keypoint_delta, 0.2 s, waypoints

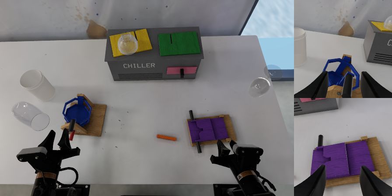R 252 720 168, -12 52 85, 98 21 1, 42. L -319 638 188, -4 22 97, 99 -10 7, 41. Camera 852, -4 90 44, 100 4 0

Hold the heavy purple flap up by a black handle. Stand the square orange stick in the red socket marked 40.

R469496529493566439480559444 L517472529520525486542556485
